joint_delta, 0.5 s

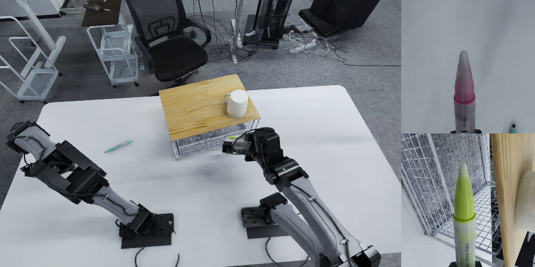R joints 19 38 33 -30 9 -75, 254 -164 179, 81 12 -57, 58 -8 81, 12. L joints 52 105 88 -72 1 -59, 209 504 111, 1 0 -100, 93 37 1, 12. Camera -127 26 854, 52 -2 -85, -7 -100 -1

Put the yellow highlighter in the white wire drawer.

R580408354686540394488 L500500500500500500488
